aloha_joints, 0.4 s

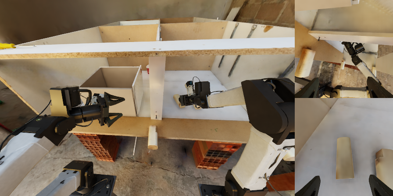R joints 8 105 57 12 -6 -4, 486 -193 103, 79 22 -58, 27 -96 0, 80. L joints -1 37 37 -27 47 -69, 223 155 261, 60 -73 -31, 19 -25 95, 80. Camera -84 2 565, 77 9 -63, 9 -100 -4
[-0.012, 0.654, 0.647, -0.469, 0.814, -1.204, 0.87, 0.140, 1.828, 0.995, 0.213, -0.113, -0.078, 0.86]

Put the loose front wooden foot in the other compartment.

[-0.012, 0.654, 0.647, -0.469, 0.814, -1.204, 0.87, 0.139, 1.789, 0.957, 0.197, -0.108, -0.084, 0.86]
